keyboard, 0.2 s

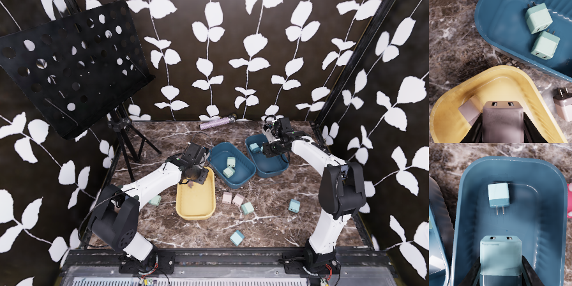R 261 758 577, -15 88 44, 95 0 32, 41. L -59 770 454, 21 89 41, 90 -1 -44, 41. Camera 867, 0 77 64, 100 -1 0

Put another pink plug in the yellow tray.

R> d14 f35 w21 e6 x41 L> d9 f37 s19 k1 q1 x41
